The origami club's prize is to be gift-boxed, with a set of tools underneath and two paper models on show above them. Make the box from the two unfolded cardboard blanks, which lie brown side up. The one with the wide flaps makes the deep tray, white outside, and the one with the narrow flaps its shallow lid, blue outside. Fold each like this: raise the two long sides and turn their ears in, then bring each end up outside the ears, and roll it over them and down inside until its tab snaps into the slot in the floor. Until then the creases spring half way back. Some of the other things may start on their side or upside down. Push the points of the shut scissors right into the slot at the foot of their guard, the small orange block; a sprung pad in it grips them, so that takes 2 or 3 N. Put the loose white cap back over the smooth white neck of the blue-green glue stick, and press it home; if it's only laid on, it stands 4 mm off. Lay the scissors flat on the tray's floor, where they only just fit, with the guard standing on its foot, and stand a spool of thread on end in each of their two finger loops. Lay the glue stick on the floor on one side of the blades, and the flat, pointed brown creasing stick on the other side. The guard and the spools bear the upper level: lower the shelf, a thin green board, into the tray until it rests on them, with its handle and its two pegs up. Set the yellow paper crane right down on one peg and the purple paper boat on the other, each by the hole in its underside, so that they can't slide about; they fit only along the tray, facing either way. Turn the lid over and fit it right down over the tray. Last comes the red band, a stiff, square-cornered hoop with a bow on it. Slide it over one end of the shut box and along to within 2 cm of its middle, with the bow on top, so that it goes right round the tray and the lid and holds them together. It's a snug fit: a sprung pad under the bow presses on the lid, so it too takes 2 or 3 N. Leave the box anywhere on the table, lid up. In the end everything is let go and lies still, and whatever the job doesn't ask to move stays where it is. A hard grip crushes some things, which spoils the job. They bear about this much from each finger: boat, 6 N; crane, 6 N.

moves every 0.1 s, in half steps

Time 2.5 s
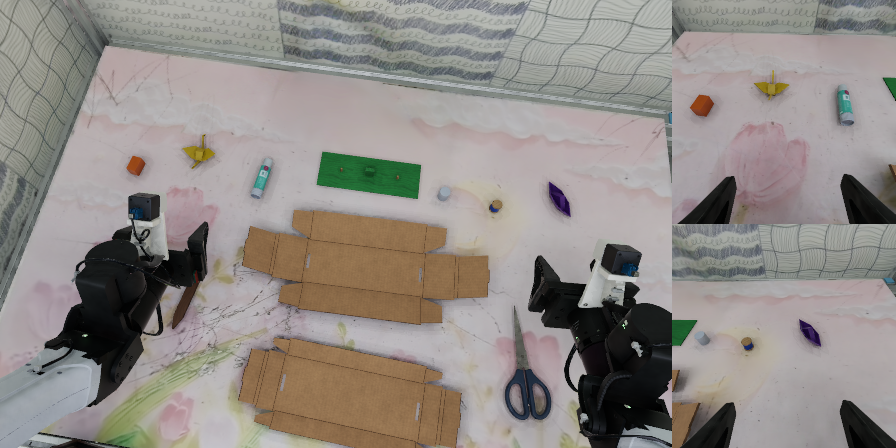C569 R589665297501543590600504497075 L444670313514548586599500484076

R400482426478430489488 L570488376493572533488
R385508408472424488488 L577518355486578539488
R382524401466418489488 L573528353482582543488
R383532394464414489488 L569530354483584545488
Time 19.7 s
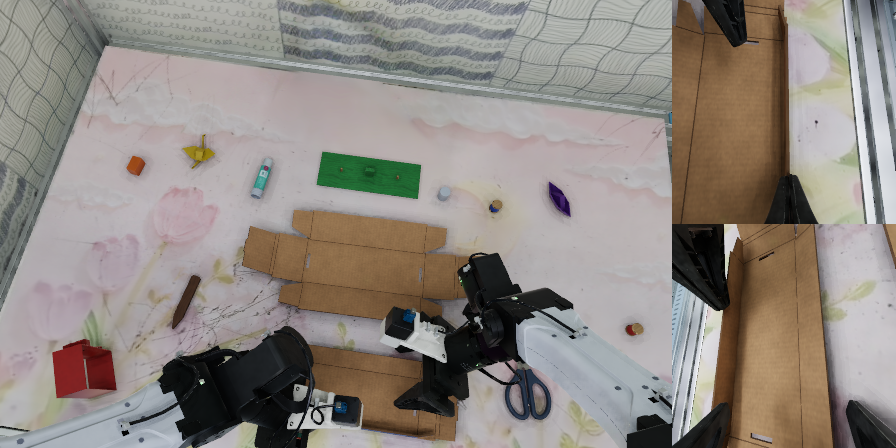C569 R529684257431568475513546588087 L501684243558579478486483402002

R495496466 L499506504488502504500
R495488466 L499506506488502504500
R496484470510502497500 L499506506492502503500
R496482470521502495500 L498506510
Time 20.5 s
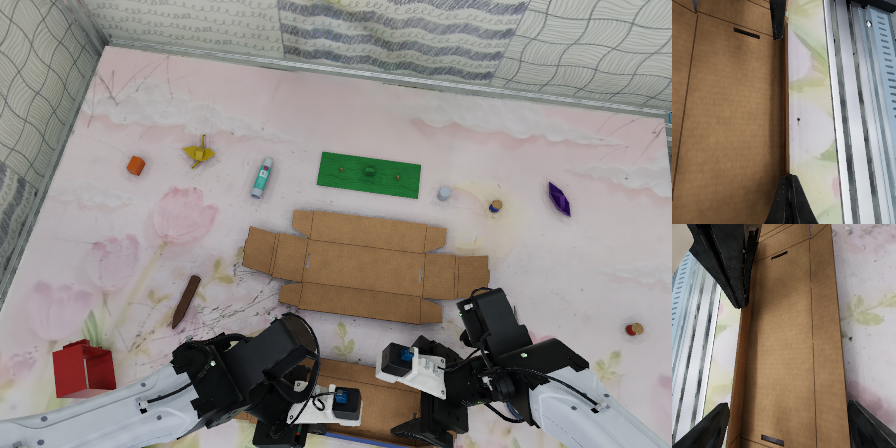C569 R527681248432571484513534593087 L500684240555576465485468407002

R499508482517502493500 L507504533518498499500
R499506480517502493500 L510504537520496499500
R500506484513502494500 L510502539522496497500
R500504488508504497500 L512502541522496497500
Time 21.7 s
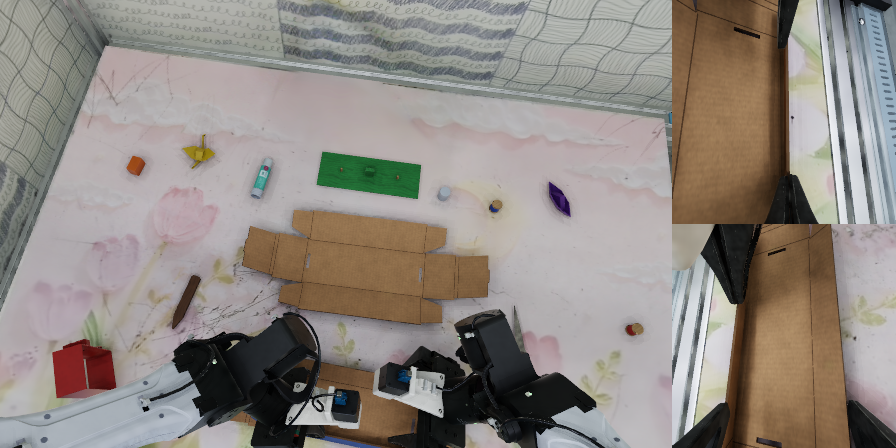C569 R527682246433574492515524596087 L500684239554575462483466408002

R501502494 L510502537520494499500
R501502494 L510502537520494499500
R501502494 L510502537520494499500
R501502494 L510502537520494499500
R501502494 L510502537520494499500
R501502494 L510502537520494499500
R501502494 L510502537520494499500
R501502494 L510502537520494499500
R501500494 L510502537518492499500
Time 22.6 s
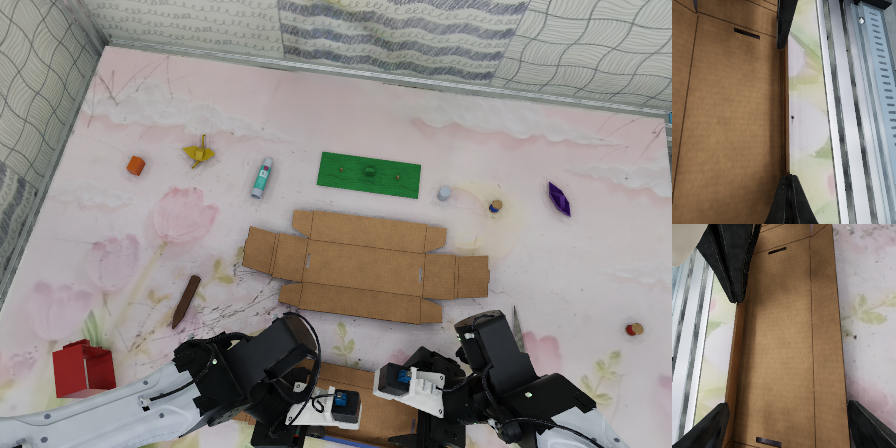C569 R527682246433574493516524596087 L500684239554575462482466408002

R501500494 L510502537518492499500
R500500488 L511502543518492499500
R500500484 L511502549518492499500
R497502482 L512502551518492499500
R498502488 L511502549518492499500
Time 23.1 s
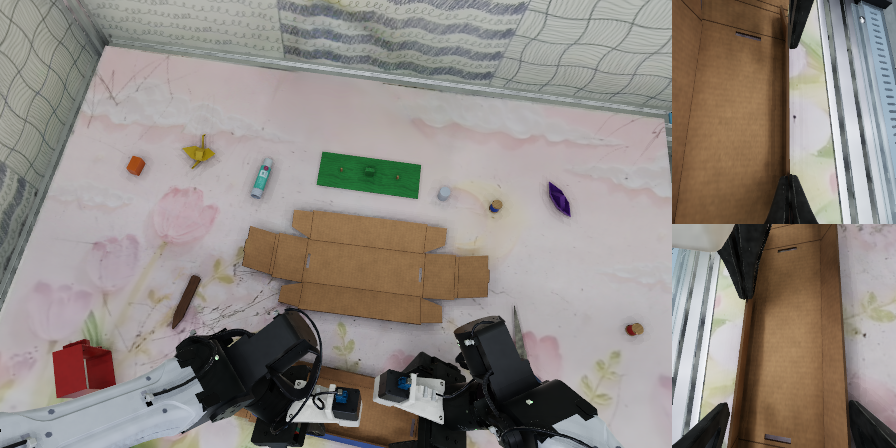C569 R527682244434574492515524596087 L500684240554575462482466408002

R497500496 L511502545520492499500
R498498502 L513502543520492499500
R497496507 L513502543520490499500
R497496507 L513502543518490499500
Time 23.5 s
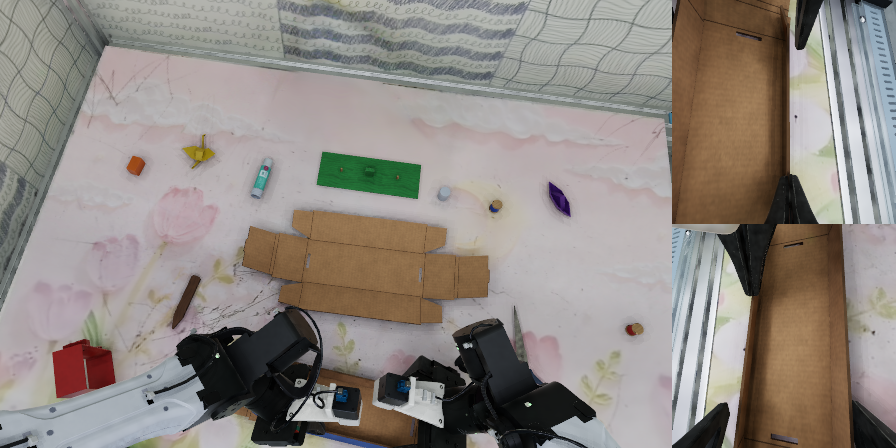C569 R527683243434575491515525596087 L500684240553575461481466408002

R497496507 L513502543518490499500
R497496507 L513502543518490499500
R497496507 L512502541518490499500
R497496507 L512502541518490499500
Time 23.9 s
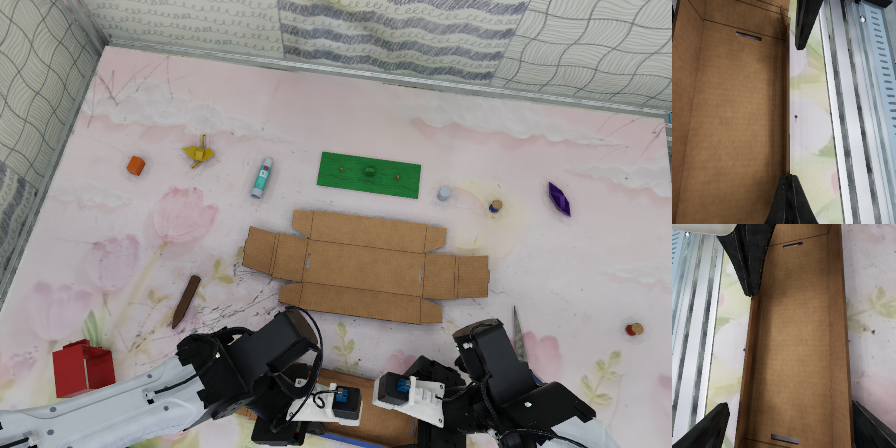C569 R527683243434575491516526595087 L500684240553575461481466408002

R497496507 L512502541518490499500
R497496507 L512502541518490499500
R497496507 L512502541518490499500
R497496507 L512502541518490499500
R500500500500500500500 L500500500500500500500
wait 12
L500500500
hold
hold
hold
hold
hold
hold
R497504496514502498500
R495510491530506496500
R495514493542508494500
R496516503545512493500 L500500500504500499500
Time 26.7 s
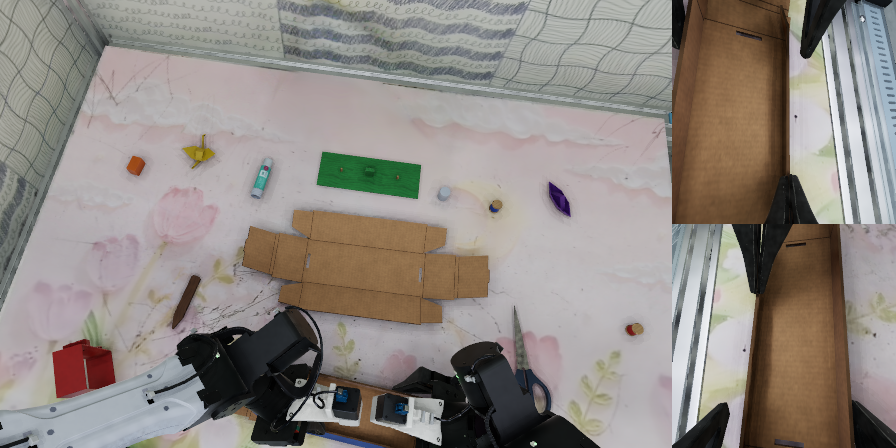C569 R526683241435576503517511598087 L500684240553575461481466408002

R497518509529510494500 L499500496518500497500
R500518512517508495500 L499498494531500493500
R502518514506508497500 L499498494541498492500
R502518514504506497500 L499500494543498491500
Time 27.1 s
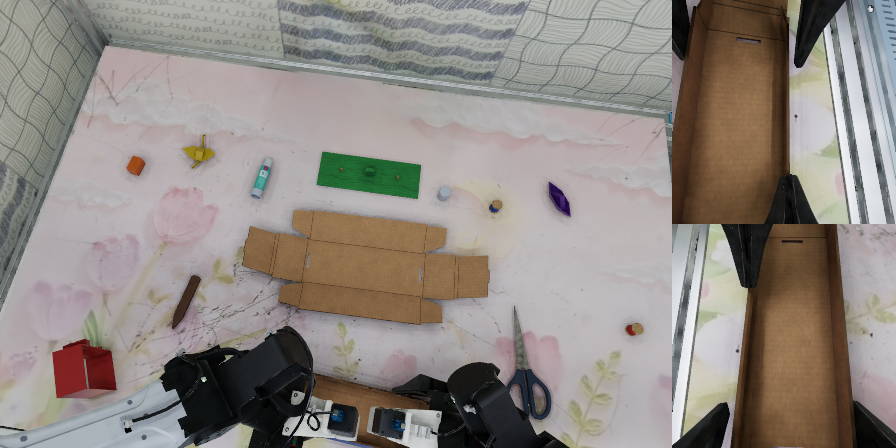C569 R526685240436576510519503598087 L500684239555578471480479404002

R504522514504504497500 L499500496533498493500
R504524512504504497500 L500500498523498494500
R503526510504504497500 L502500498517498495500
R505524509 L502502500514498498500
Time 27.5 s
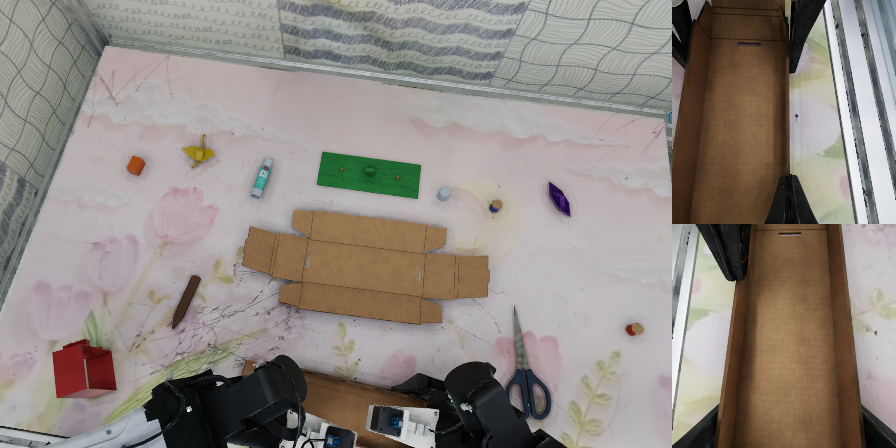C569 R526688241436576510519503598087 L499684238558580484479496402002

R505518509 L502502500510498499500
R505512507
R505508507
R505508507
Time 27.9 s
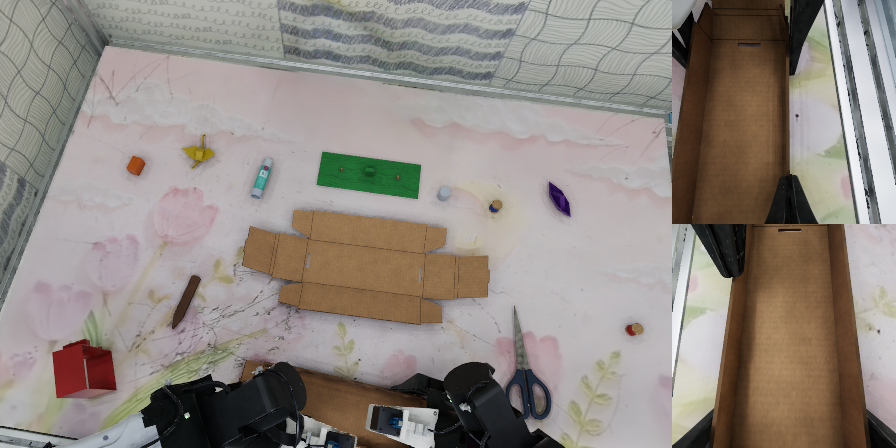C569 R526689241436576511519503598087 L499684238558580486479498402002

R505508507
R505508507
R505508507
R505506507
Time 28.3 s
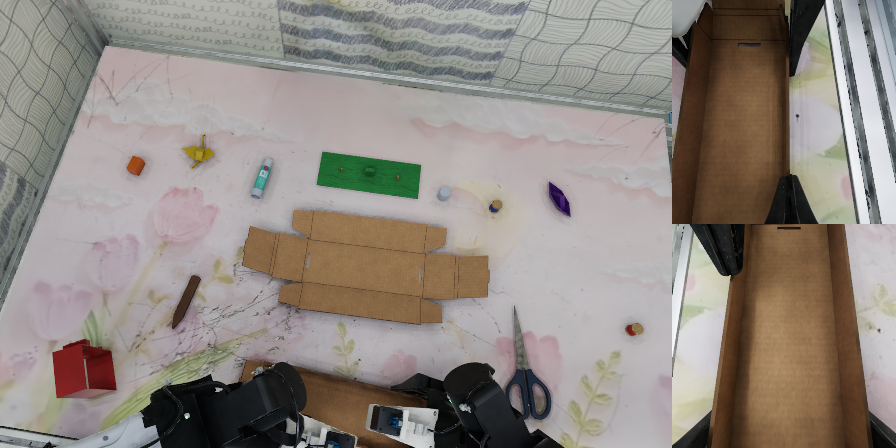C569 R526689241436576511520502598088 L500684238558580486479498402002

R505504507
R505504505
R505504503
R502504502
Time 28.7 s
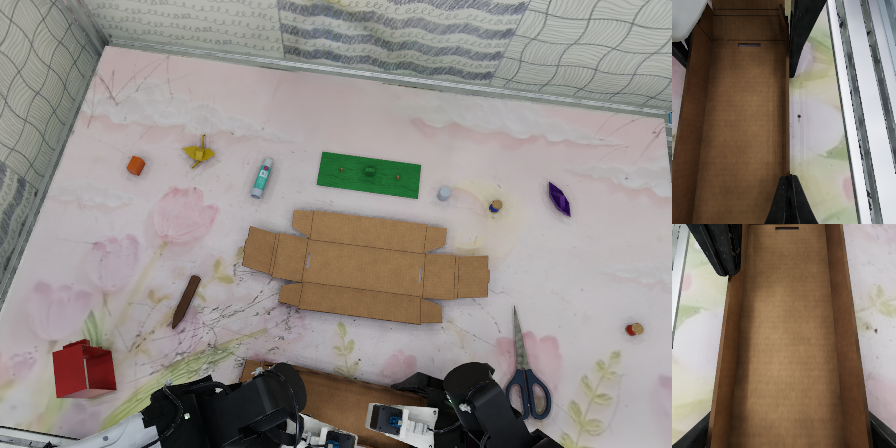C569 R526689242437576512520501598088 L500684238558580487480499402002

R502504502
R502504500
R504502499
R504502497
R504502497
R502502498
R502502498
R504502497
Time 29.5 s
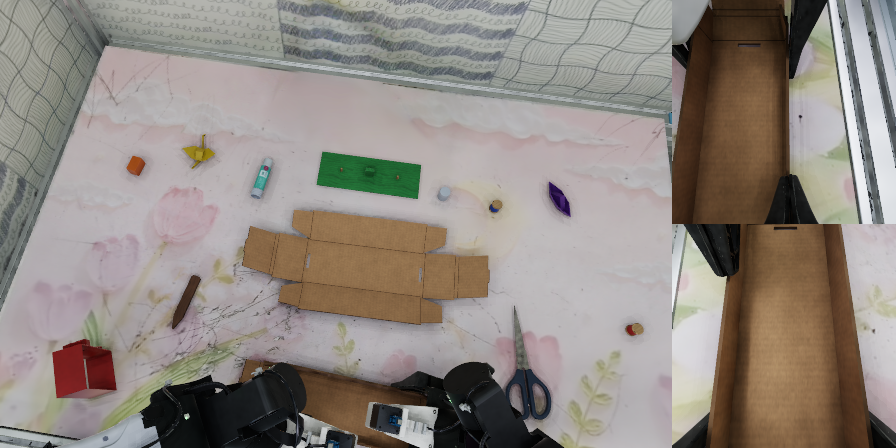C569 R526689242437576513520501598088 L500684239559580488480499402002

R504502497500500498495 L498502498498502500540
R502502498500500498495 L500502498498502500540
R501502496500500498494 L503496491495504497540
R502502498498500500494 L511486482493508491540
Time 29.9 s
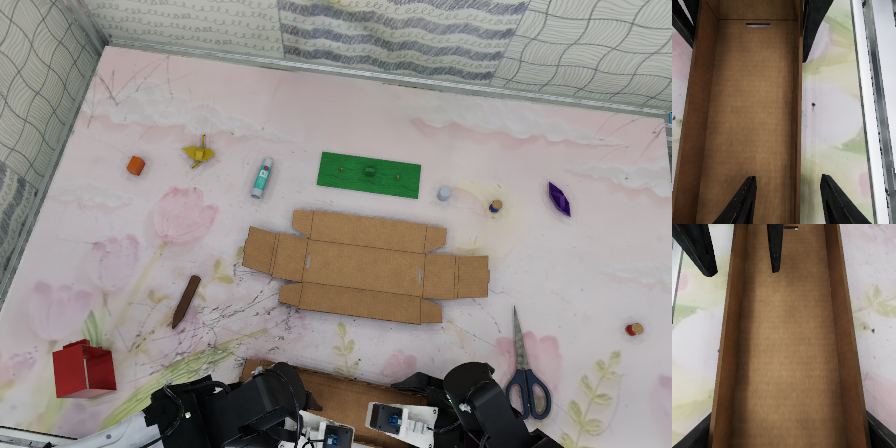C569 R526689242437576513520500598085 L498686241556583493484502401058

R502502498498500500495 L511484482493508491539
R502502498498500500507 L511484482493508491520
R501502496 L510484484493508491505
L508486489495506493500
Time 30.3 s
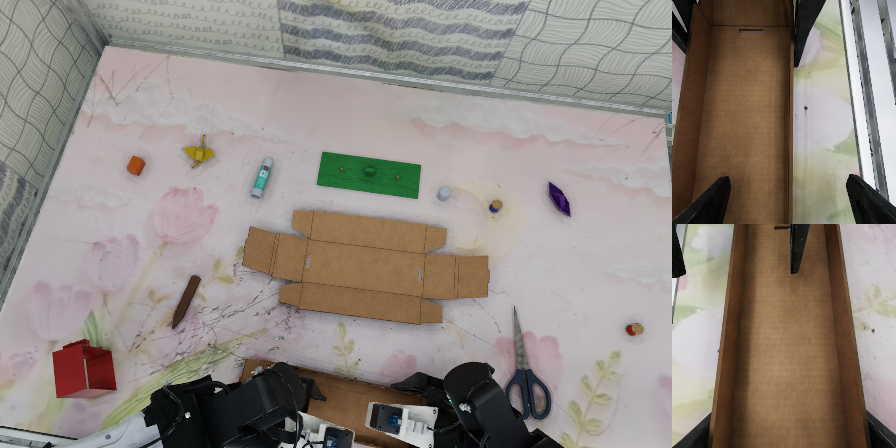C569 R526689242437576513520500598085 L498685239557581489482499402087

L507488493497504494500
L506494497
L490476503
L477458510
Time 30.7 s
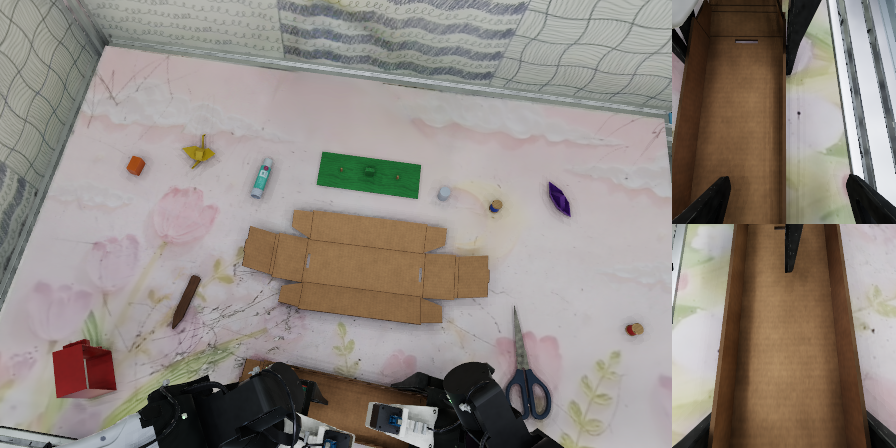C569 R526689242437576513520500598085 L499683239559580487481499402087

L457452521503500506500
L442460531504502512500
L429484539503504522500
L421502538502506528500
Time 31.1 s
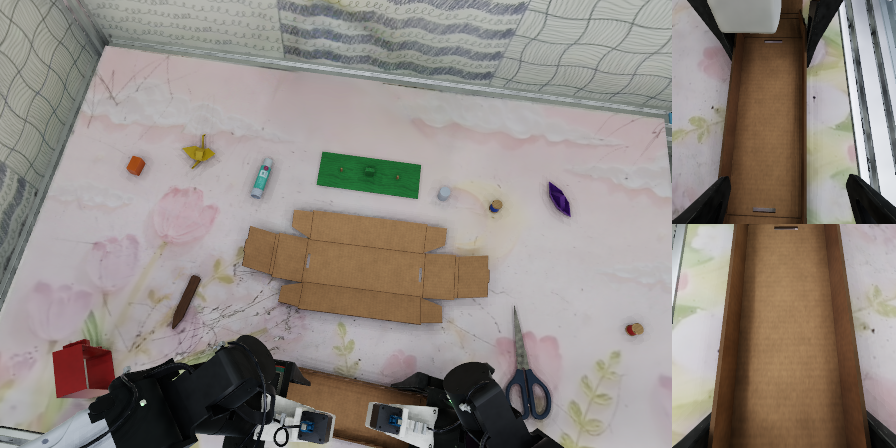C569 R526689242437576513520500598085 L492676246558581492484501401087

L424512534500508528500
L444510517499510522500
L453508511501510518500
L459508510498510516500
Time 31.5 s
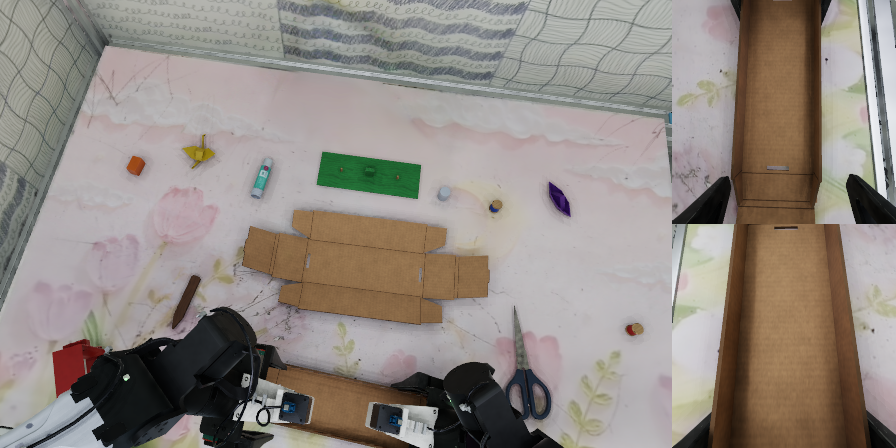C569 R526689242437576513520500598085 L483677250551586492482501402087

L462506516500506516500
L468502517500506514500
L473504510500506512500
L473504510498504512500
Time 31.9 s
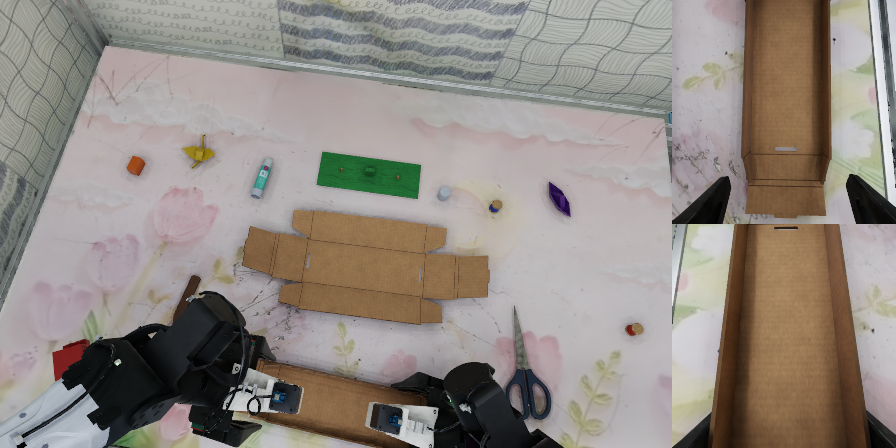C569 R526689242437576513520500598085 L480677253548587492481501402087

L475506508498504512500
L475504510498504512500
L477504510500504512500
L479504507500502512500
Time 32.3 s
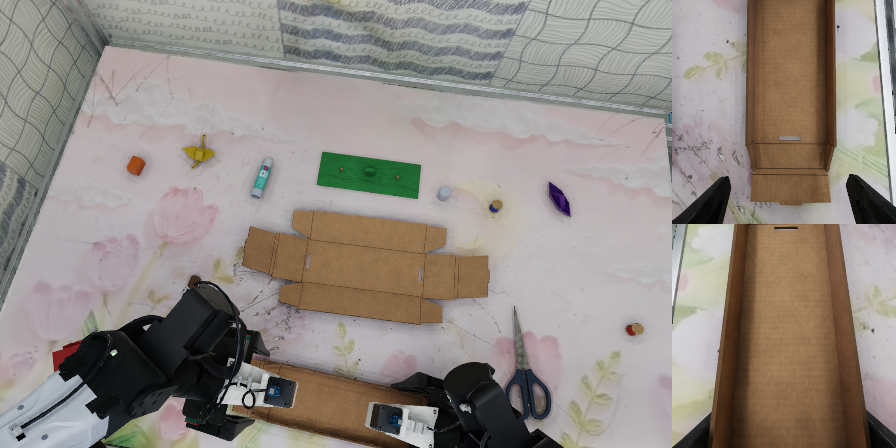C569 R526689242437576513520500598085 L478677255546588492481501402087

L484504504500502510500
L486504502498502510500
L486504504497500509500
L488504504499500508500
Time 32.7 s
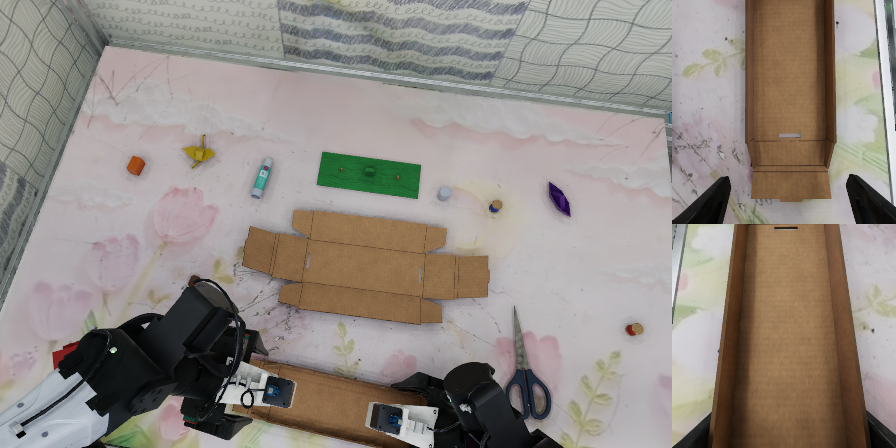C569 R526689242437576513520500598085 L477677255545589491480501402087

L488504502499500508500
L492504501499500508500
L494502501
L496502501
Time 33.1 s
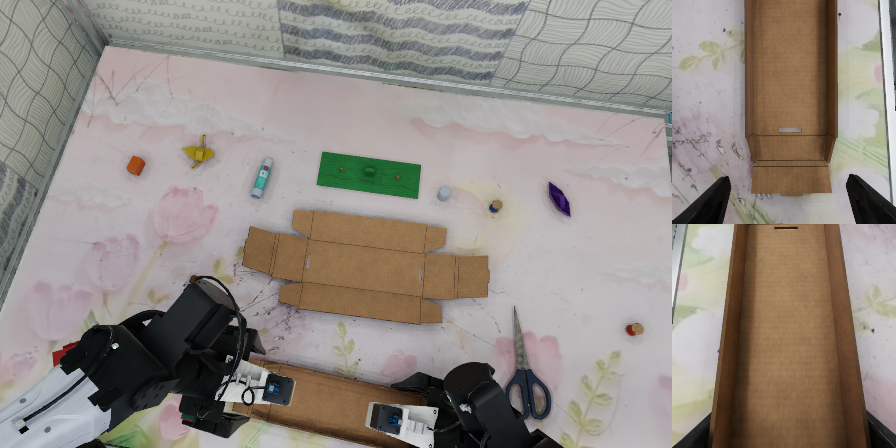C569 R526689242437576513520500598085 L476677256542590491480500402087

hold
hold
hold
hold
L506514497501500508500
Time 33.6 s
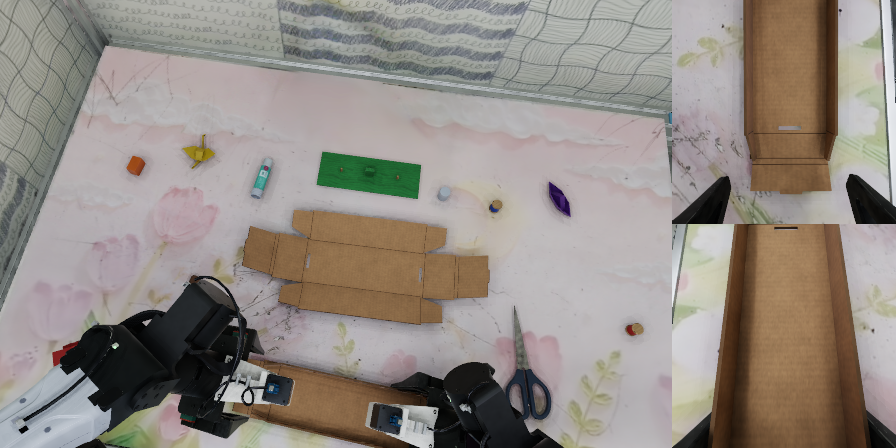C569 R526689242437576513520500598085 L475677255541591491480500402087

L509526495502500516500
L514532496505500519500
L511522504506496513500
L512514512507492509500
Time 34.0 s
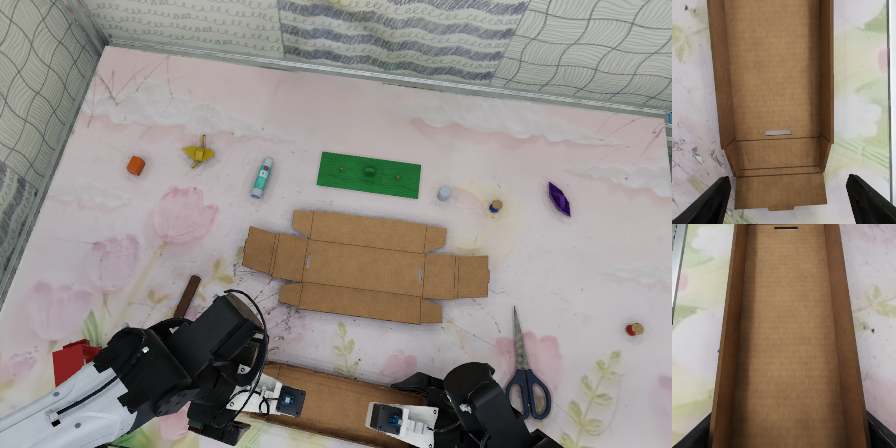C569 R526689242437576513520500598085 L476682253532594490477498403087

L512512512507492507500
L513514508505494509500
L511516508505494509500
L511516508505494509500
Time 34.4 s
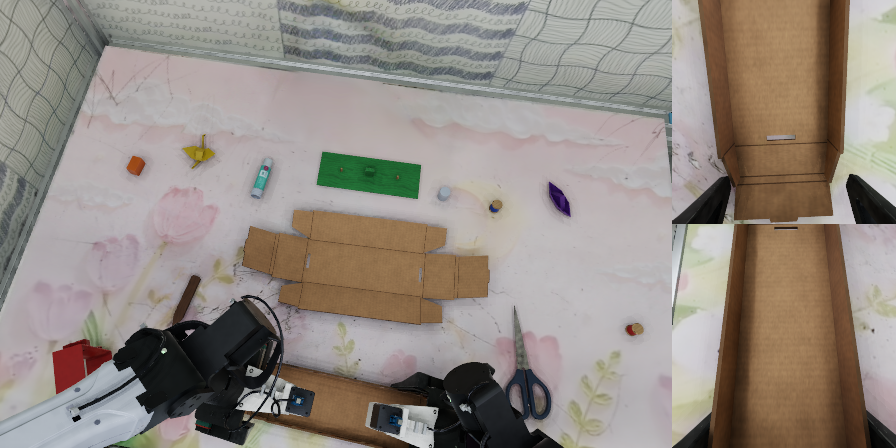C569 R526689242437576513520500598085 L477684253527596492477498403087

L511516508505494509500
L511512506505494505500
L509506507504494501500
L507502507504494499500
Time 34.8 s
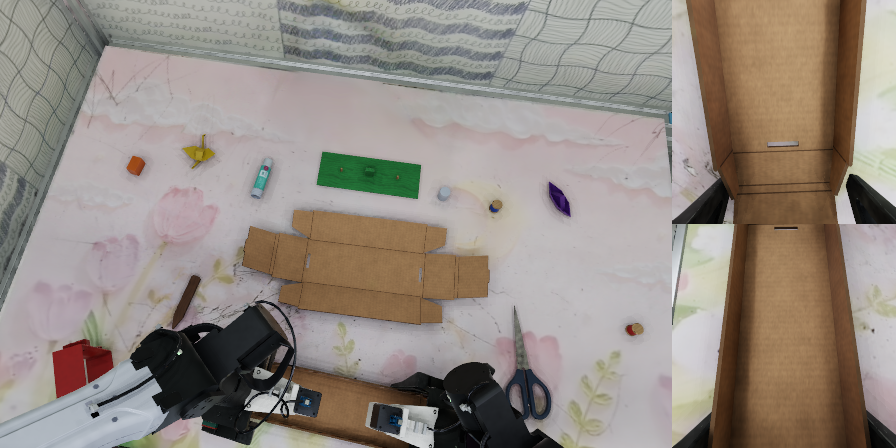C569 R526689242437576513520500598085 L477686254522597493477498403087

L507500505504494499500
L507500505
L505500503
L503500504
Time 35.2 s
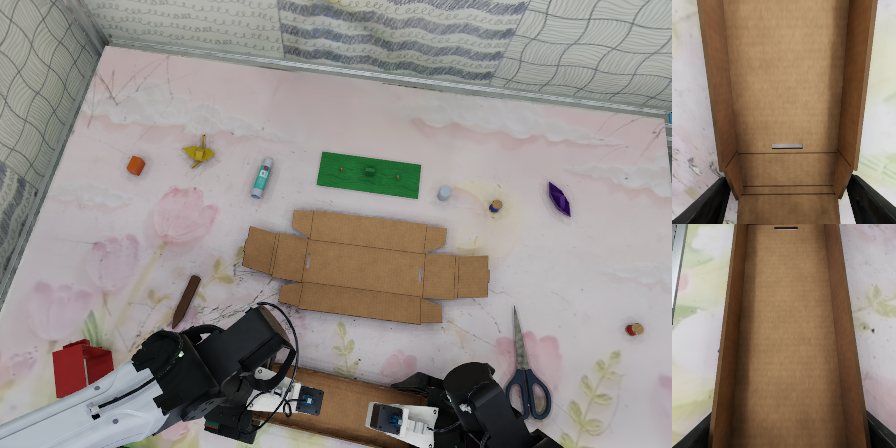C569 R526689242437576513520500598085 L478686254522597495479500402087

hold
hold
L500500498500500500495
L498502498498502500495
